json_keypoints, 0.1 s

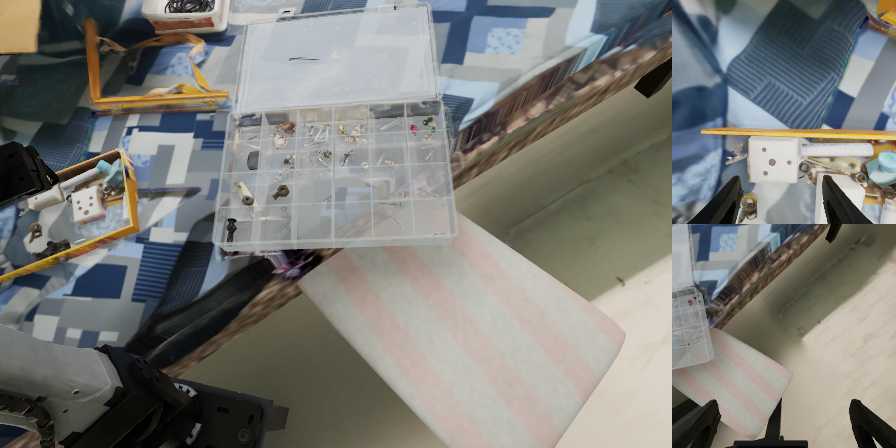R 278 -273 325, 47 0 -88, -1 -100 -1, 93. L 245 534 59, 35 24 -91, 58 -82 0, 60. Camera 54 -6 559, 37 17 -91, 20 -97 -10
{"right": {"points": [221.7, -273.4, 431.1, 278.6, -216.3, 325.7, 277.8, -329.5, 324.8]}, "left": {"points": [203.2, 504.7, 167.4, 267.7, 501.0, 58.6, 221.7, 566.4, 58.5]}}

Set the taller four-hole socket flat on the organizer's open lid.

{"left": {"points": [202.3, 505.3, 163.9, 266.3, 501.2, 54.9, 219.6, 565.8, 54.3]}}
